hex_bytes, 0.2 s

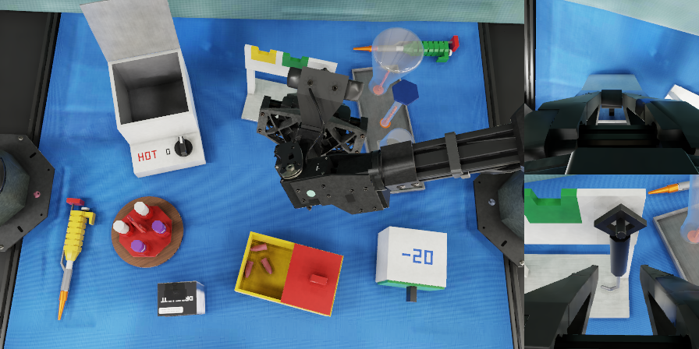R 93 667 313, 20 54 82, 97 0 -23, 28. L -203 602 455, 0 100 2, 98 0 21, 22. Camera 819, 1 96 27, 100 -1 0

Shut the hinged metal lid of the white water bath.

800800800800800800934800800800800800800CF4
